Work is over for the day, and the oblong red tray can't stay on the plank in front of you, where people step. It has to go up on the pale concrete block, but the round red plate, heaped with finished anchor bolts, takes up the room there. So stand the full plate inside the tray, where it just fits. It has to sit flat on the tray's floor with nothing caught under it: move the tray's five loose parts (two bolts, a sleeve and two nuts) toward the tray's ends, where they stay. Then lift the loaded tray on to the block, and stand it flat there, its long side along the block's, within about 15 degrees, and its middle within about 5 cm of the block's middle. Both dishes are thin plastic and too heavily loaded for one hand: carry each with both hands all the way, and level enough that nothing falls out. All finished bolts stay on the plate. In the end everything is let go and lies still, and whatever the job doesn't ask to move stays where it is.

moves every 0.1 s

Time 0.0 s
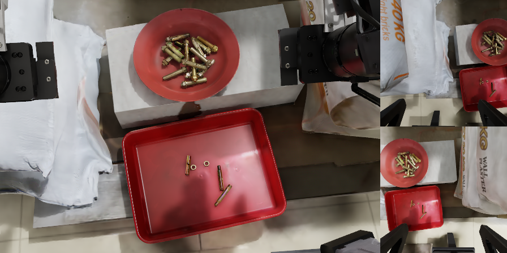C570 R541628321498590544600499507092 L439627315496588547600501507092

R498505494499500500500
R496510487498500500500
R493517477497500500490
R491518469498500501490
R493513472500502501494
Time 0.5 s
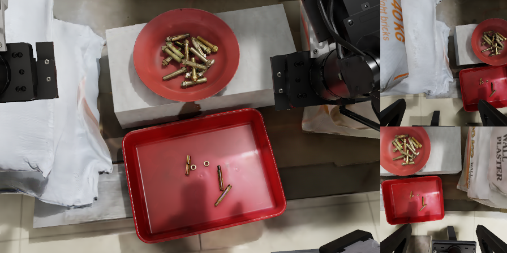C570 R538636313498593536599498511083 L439627315496588547600501507092

R494514474500503501490
R493519476499504500491
R493525473498504500495
R497516481500505500500
R497516484501505500491
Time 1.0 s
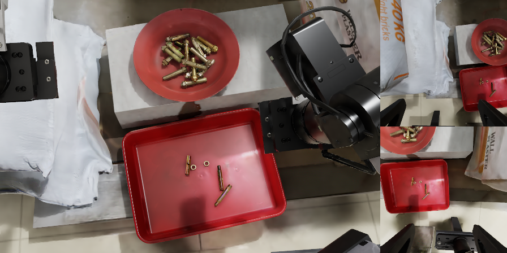C570 R534646302497595530599499512073 L439627315496588547600501507092

R495519485501505500491
R492528479499504499495
R495519486500504500500
R495519489501505500491
R493522490501505501491
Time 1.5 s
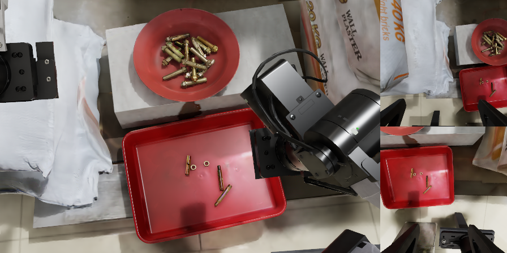C570 R531657295498597524599499513061 L439627315496588547600501507092

R490531486499504500495
R493521491500504500500
R492522495500505501491
R489526496500504501491
R487536492497503500495
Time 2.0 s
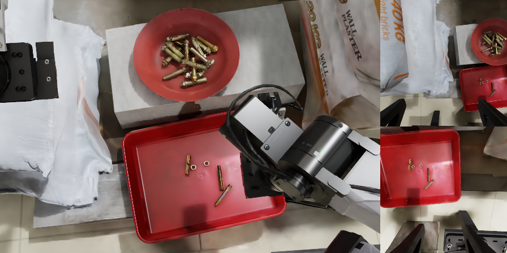C570 R528667290499598521599498512050 L439627315496588547600501507092

R490526495498503500500
R488527499498503501491
R486530501497503502491
R484539499495502501495
R487529499496502501500
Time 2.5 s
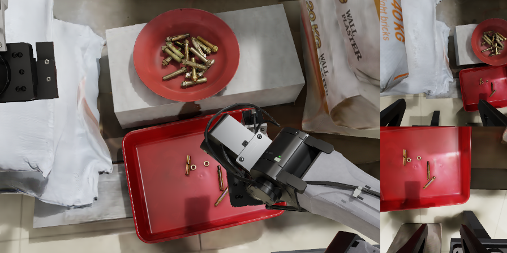C570 R524683288502599514599497511042 L439627315496588547600501507092

R485528503497501502494
R484530507497501503494
R484539508495501501500
R489529506496501501500
R488528511497501502500
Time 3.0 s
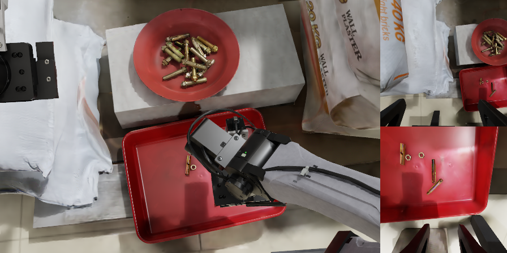C570 R518695289501600508599498511037 L439627315496588547600501507092

R488529515497501503500
R490538517495500501500
R493529512496499501500
R492526514497498501500
R492524515497498501500
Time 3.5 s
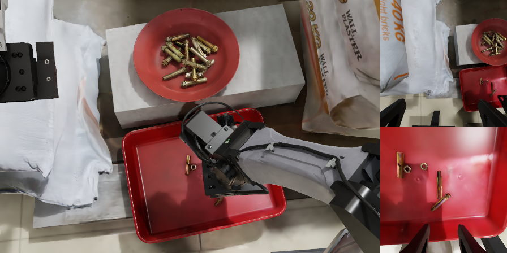C570 R515708294501600503599499510037 L439627315496588547600501507092

R494527516496499500500
R492521517497499501500
R490511517499499503500
R490508515500499503500
R493508511
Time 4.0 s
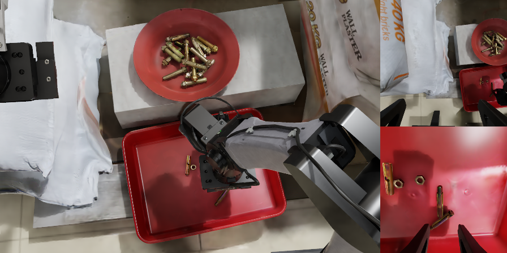C570 R514716298501600499599499511037 L439627315496588547600501507092

R495509509
R496508508
R497507508
R497507508
R497508508
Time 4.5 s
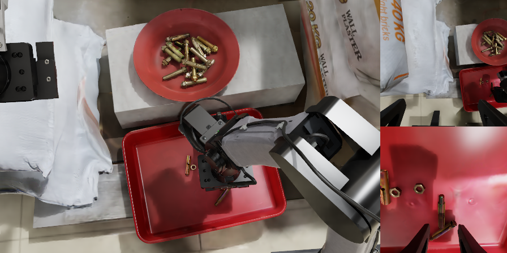C570 R513720299500600499599500511037 L439627315496588547600501507092

R497506507
R498503506
R498500505
R498499505
R498499504
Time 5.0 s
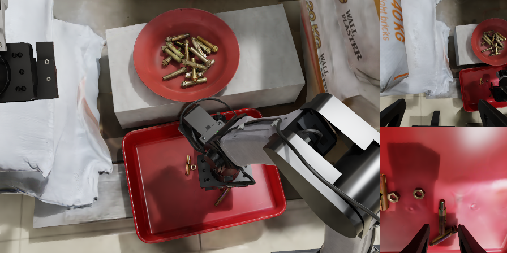C570 R512721300500600500599500511037 L439627315496588547600501507092

R499499504
R500499502
hold
R503501497
R503501497
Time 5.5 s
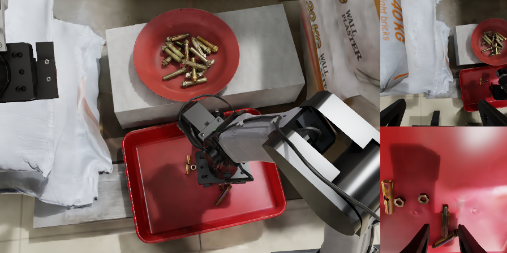C570 R511721301499600500599501511037 L439627315496588547600501507092

R503500497
R502500497
R502500497
R501500498
hold
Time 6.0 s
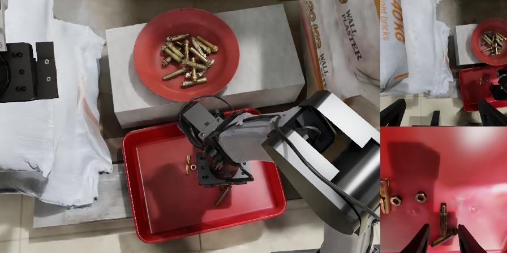C570 R512721301500600499599500511037 L439627315496588547600501507092

hold
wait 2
R499505500
R499511500
R498511500
R496508502
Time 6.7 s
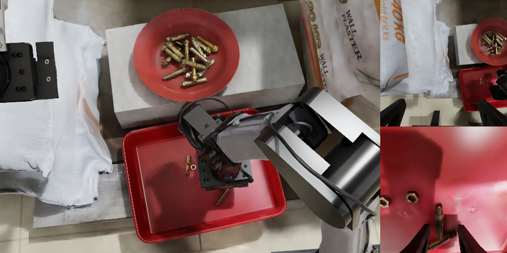C570 R513724299503600496599498511037 L439627315496588547600501507092

R494503505503500503500
R494502506503500503500
R494503505503500503500
R495503504503500502500
R496504503
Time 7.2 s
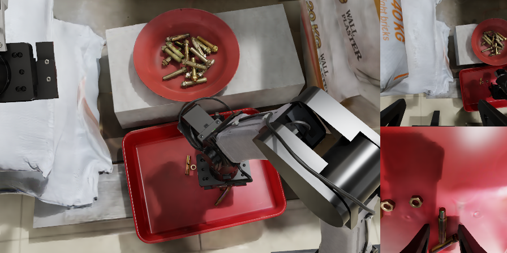C570 R512724300501600498599500511037 L439627315496588547600501507092

R498503502
R500503501501500500463
R500502500500500500463
R500502500500500500485
R500502500500500501493
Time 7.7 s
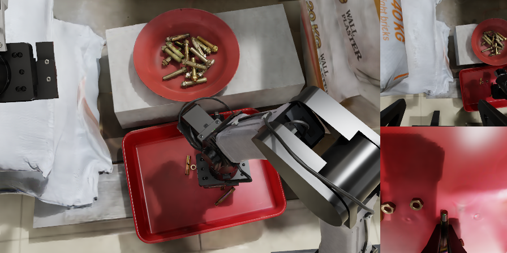C570 R512724301501600499599499511008 L439627315496588547600501507092

R500502500500500500493
R500502500500500500493
R499487500
R498472502
R498470502
R507462498501499501493
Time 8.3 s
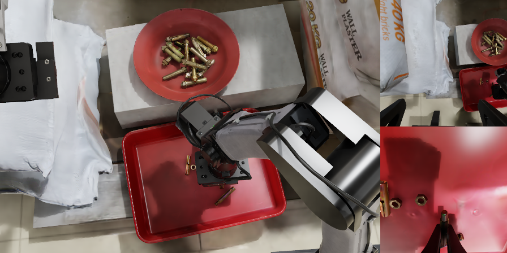C570 R511721301500600499599500511008 L439627315496588547600501507092

R518459492501497501493
R532473482499495499493
R544491476498494498493
R545505473496493496493
R537514478498493497493
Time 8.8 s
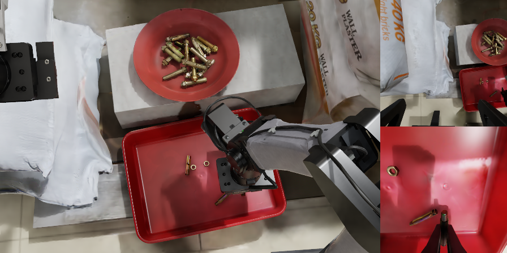C570 R522716296501600497599500514008 L439627315496588547600501507092

R524516490502492501493
R513516499504493503493
R505515504504495503493
R501510504504496502493 L506505499499503501500
R503506499503498501493 L512509498498505501500
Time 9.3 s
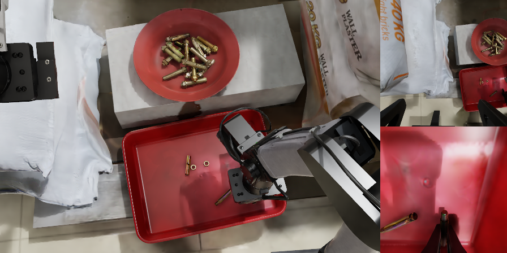C570 R528723293501600497598500520008 L439627315496588547600501506092

R505502497502499501514 L523519496497510503492
R504500497501499501514 L531524495497514503492
R503499500501499501512 L527520497498512503495
R503491500 L525518499500512503493
R503484499 L527519501500513503493
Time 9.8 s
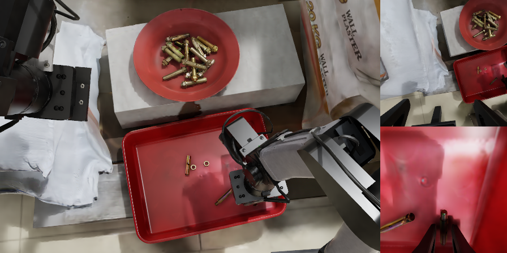C570 R529724293500600498598500521021 L450637312501592540599504489080

R503478499 L529523500499515504500
R505466500 L531525500499516505494
R507458501500500501500 L532528501498516505494
R507454503499500502500 L531530502498516505500
R509453507499499504500 L529530503498516505494
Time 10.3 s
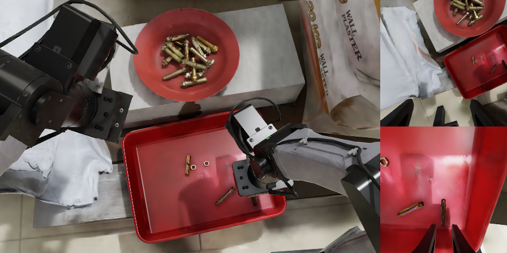C570 R529714296497600502598503520021 L461647310504594534595507470072

R510455509497498505500 L529529502498516504494
R511454511496497506500 L531530501498516504500
R507465506496496504500 L523521501499513502500
R505469510497495505506 L523522501498513502493
R504471515497495506506 L524524501498514502493
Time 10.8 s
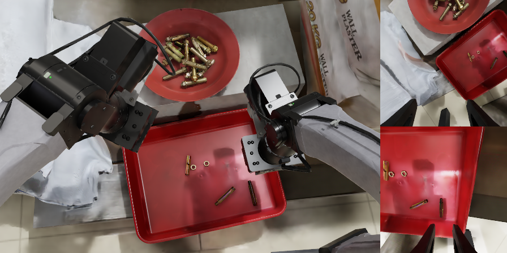C570 R531700304489599501597510520025 L471658310505595530588510453062

R505468526498497508500 L530532498496516503500
R502475520498497506500 L524527497496513502500
R500481518497496506500 L524526498497513502494
R500484519496495507500 L524526498497514502494
R500482530497496508500 L528533497496517503500
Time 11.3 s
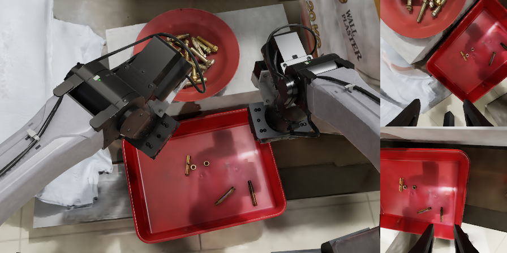C570 R531693317481598501596518521026 L480668310505597524579511440055

R500483524498497507500 L522528496496514502500
R497484523498497508508 L522528496496514502494
R496486524497497508508 L523528497496515502494
R496485533498497509500 L527534496495517503500
R496487524499497507500 L521528496495513502500
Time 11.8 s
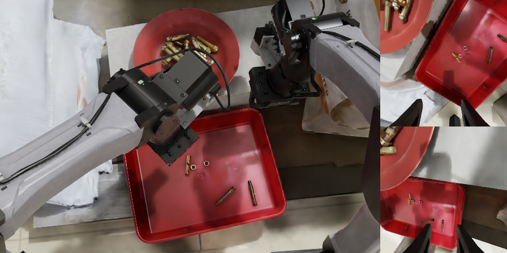C570 R530689332473596501594526522033 L487680310504598518567511427049

R495487523498497508500 L521527496495514501495
R494488524497497509500 L522528496495515501495
R493488534498498510500 L525535496495517502500
R495489523498498508500 L522527496496514502500
R493489522498498508506 L522525498496514501500
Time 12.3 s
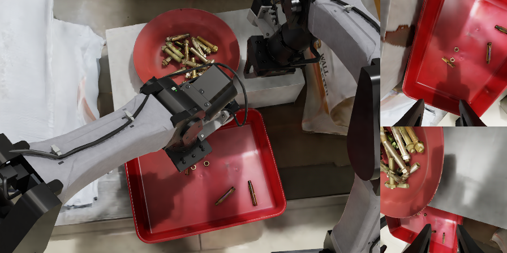C570 R527688346465594501591534524034 L493692308502599511555508417045

R492489524497498509506 L523525499496515500500
R490490533497498510500 L526532500495517501500
R494492523497498508500 L521525498496514500500
R492492519497498508500 L520527498496515500500
R489491519496498509500 L520530499496517500500
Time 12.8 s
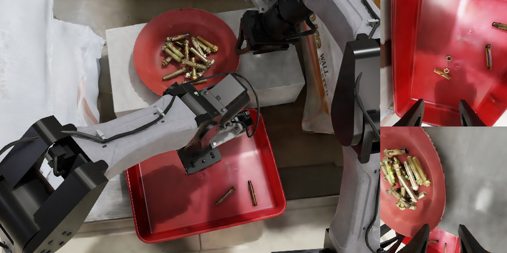C570 R523687360458591501588541525038 L499703309501600506541505409045

R487491525497498509500 L521536499495518501500
R489493519497498508500 L518538498494517502500
R491494507496499507500 L514531498495514501500
R493493500496499506500 L512524499496512500500
R493492500496499505500 L511520498497510500500
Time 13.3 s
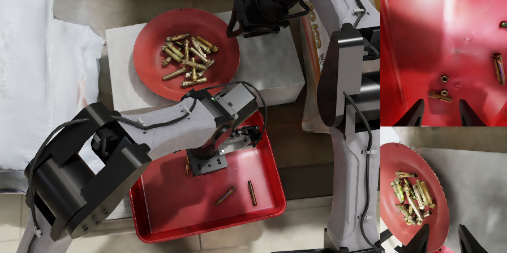C570 R519687369452588500585546526038 L503716310499600502527502404045

R494492501497499505500 L509517498497509500500
R495493499497499504500 L508513497497507500500
R496494494496499503500 L506511496497505499500
R497494493497499503500 L506511496497504499500
R497494494497499503500 L505512496497503499500
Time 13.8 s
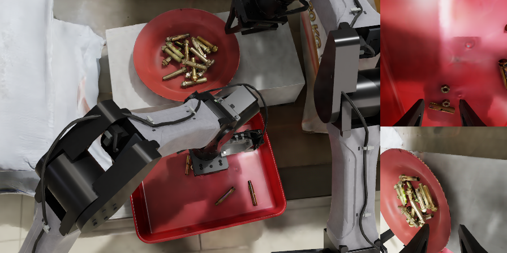C570 R518687370451587500584548526038 L504719310499600502522502403045

R497494494498499503500 L504514495497502500500
R498494494498499502500 L503515494497502500500
R498495496 L502512494497502500500
R499495497 L501510494497502501500
R499496499 L500508493497502501500
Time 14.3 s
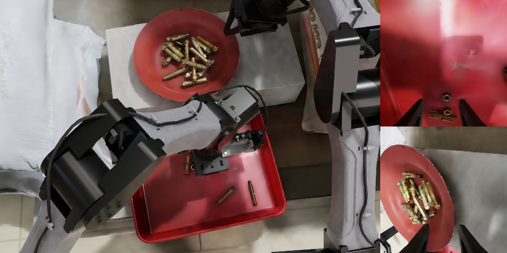C570 R518686369449586497583550525038 L505722311500600502522502402045

R500497500 L499508492496502501500
R500498500 L500508492496502501500
R501498501 L499508492496502502500
R501498501 L499506493497502502500
R500498501 L500502495
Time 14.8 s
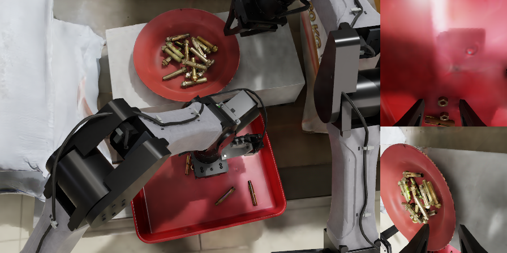C570 R518686368449586497583550525038 L504724310499600500521500402045

R500498501 L501499497
R500498501 L500498498
L499498499
L499499499
L498499499
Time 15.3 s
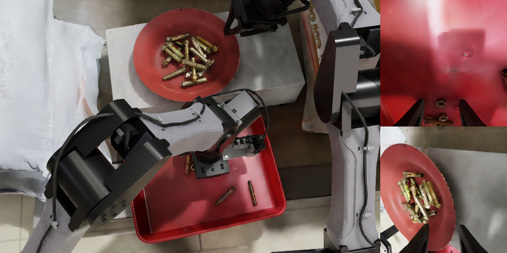C570 R518686368449586497583550525038 L505724309500600500520500402045

R500498501 L498499499
L498500499
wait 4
L500502501
L500503502
L500504502
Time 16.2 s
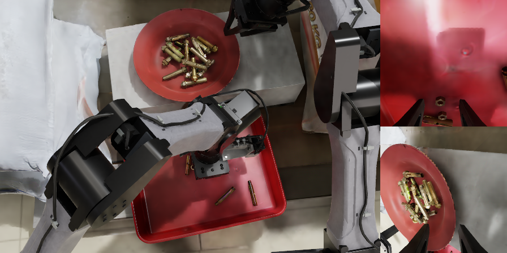C570 R518686368449586497583550525038 L505724309499600499520499402045

L500504502
L500503502
L500503502
L500503502
L500503502
L500503502500500499460
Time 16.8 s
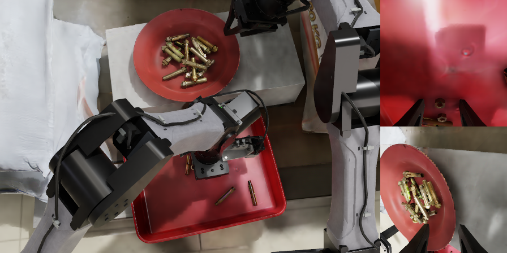C570 R518686368449586497583550525038 L505725309498600499520499402034

L500502502500499499460
L500502502500499499478
L501502502500499499490
L501502501500500499490
L501502501500500499490
L503486502
L504470502
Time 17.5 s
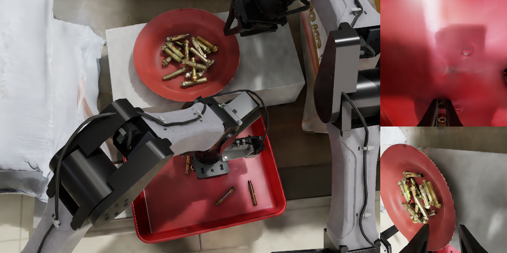C570 R518686368449586497583550525038 L505724309499600499520499402011

L493460499
L480453495
L464460496
L453473498
L447488500
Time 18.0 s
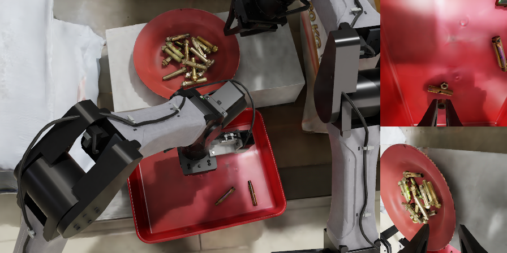C570 R518686368449586497583550525038 L496716308499600497520498402011

L462493500
L469494505503501498490
L472495511505502496490
L467497512505501496490
L468503516505501497490
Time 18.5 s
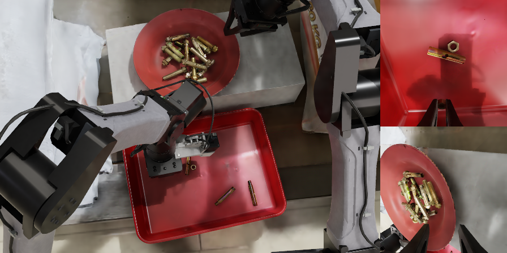C570 R518686368449586497583550525038 L480719308497600494522495403011

L473507516505502497490
L484508515505503497490
L491509512505503497490
L494507504504502498490
L491507495
